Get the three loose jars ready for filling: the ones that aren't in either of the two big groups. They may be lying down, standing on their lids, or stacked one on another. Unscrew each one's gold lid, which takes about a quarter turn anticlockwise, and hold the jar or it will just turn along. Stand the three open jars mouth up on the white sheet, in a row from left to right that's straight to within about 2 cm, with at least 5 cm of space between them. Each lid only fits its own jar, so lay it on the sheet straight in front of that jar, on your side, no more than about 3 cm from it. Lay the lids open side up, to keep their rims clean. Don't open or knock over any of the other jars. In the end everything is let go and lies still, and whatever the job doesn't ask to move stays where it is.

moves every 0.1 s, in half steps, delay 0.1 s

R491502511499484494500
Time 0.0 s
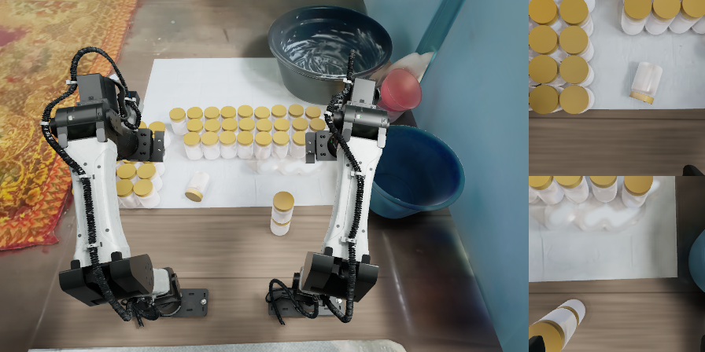C556 R545647365499590544600501501094 L434644363500587548600499502094

R483506522496466488500
R466512545493444481500
R446514563492426476500
R430516574493412474500
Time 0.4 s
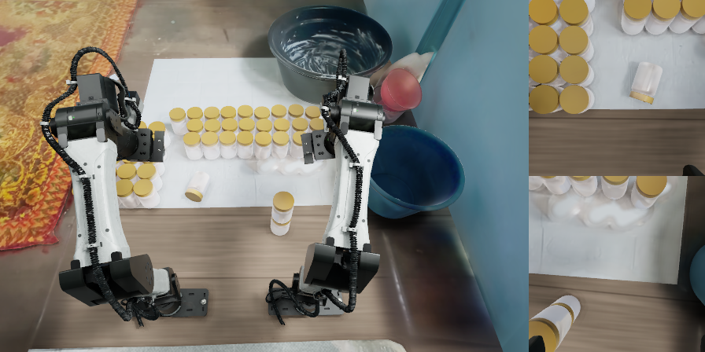C556 R541650370496592539597495522094 L434644363500587548600499502094

R423518574494404472500
R416524569496402473500
R409530565496400473500
R400536556496398473495
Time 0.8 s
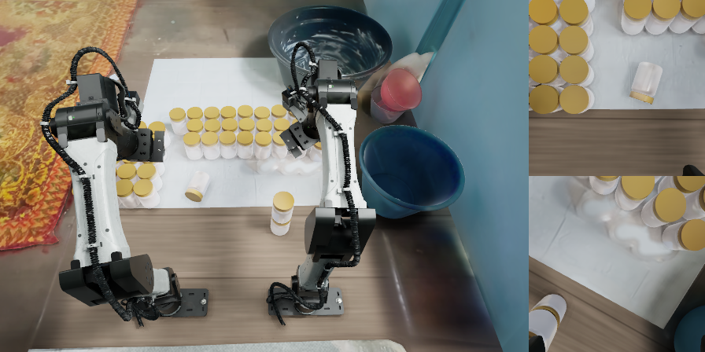C556 R528656383490595531575487565094 L434644363500587548600499502094

R395540553498396474495
R391546545497396476500
R391552538497396476500
R385558529497396479500
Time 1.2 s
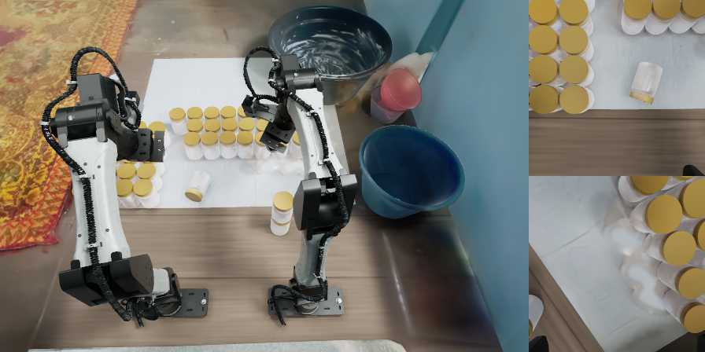C556 R510664392487597522531482594089 L434644363500587548600499502094

R382562518497396479500
R379566509496396481500
R378570503498396482500
R377576493497396483500
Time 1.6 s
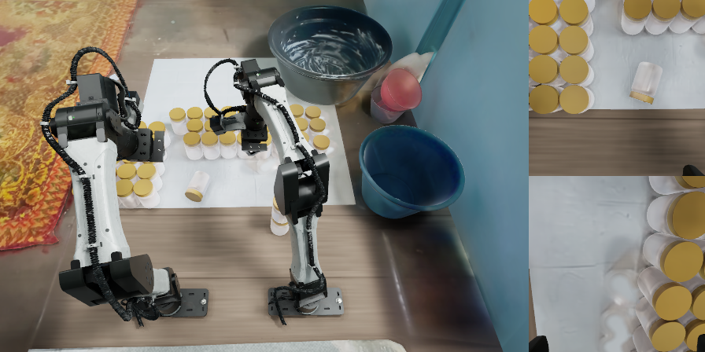C556 R490675396487598514478483596089 L434644363500587548600499502094

R378582484495396482500
R380584476495398485500
R382586468494400487500
R401580458493412488500
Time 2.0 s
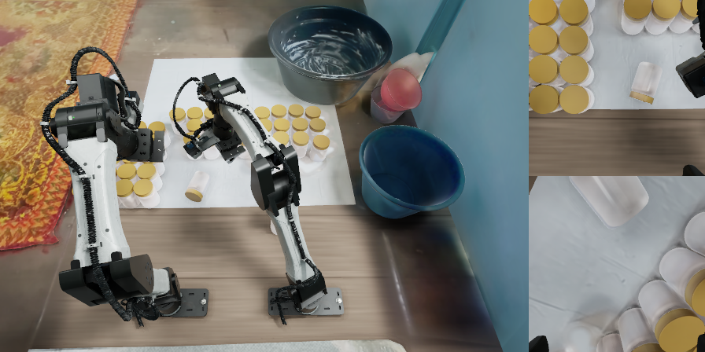C556 R469688394488599507433487573089 L434644363500587548600499502094

R415572458493424488500
R443554463492444490500
R461540472494458494500
R487524477493474493500
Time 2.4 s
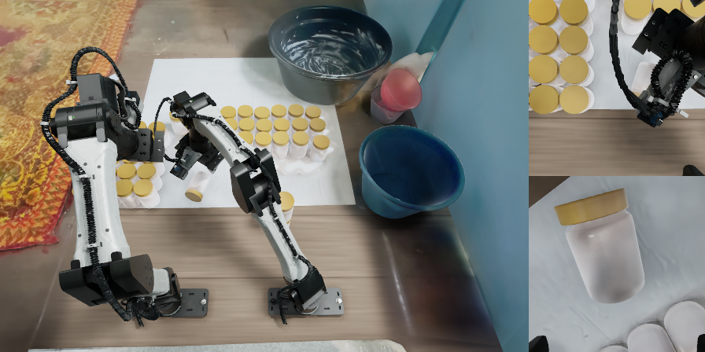C556 R456698390490599503413490547089 L434644363500587548600499502094

R500514481492486494500
R504512486492492494500
R507514483492494494500
R507514483492496494500
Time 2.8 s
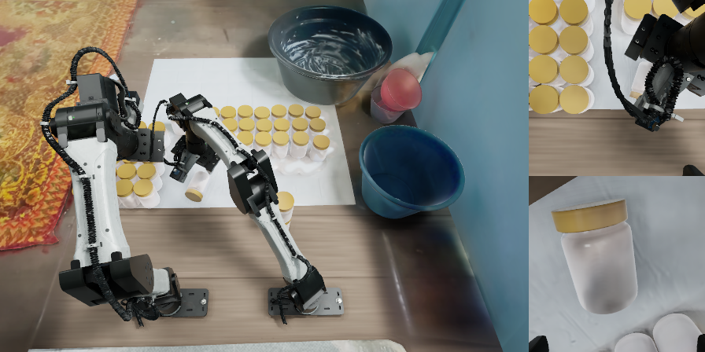C556 R455698390490599504410489543089 L434644363500587548600499502094

R507514483490496493500
R507514483490498493500
R507512483492498494500
R505506484493500496500
